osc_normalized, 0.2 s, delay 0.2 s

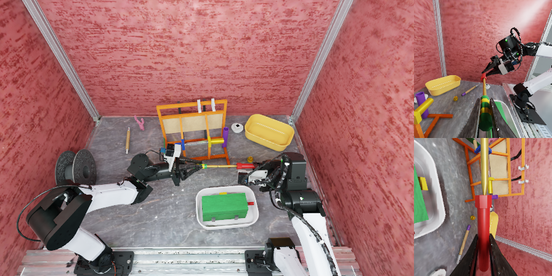R 259 -240 241, 75 35 -55, 61 -5 79, 17. L 251 -36 268, 9 -99 14, -99 -8 12, 16. Camera -131 -60 883, 63 -1 -77, -1 -100 0

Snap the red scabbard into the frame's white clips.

[0.000, 0.000, 0.000, 0.000, 0.000, 0.000, 0.94, -0.002, -0.002, -0.001, 0.000, 0.000, 0.000, 1.00]
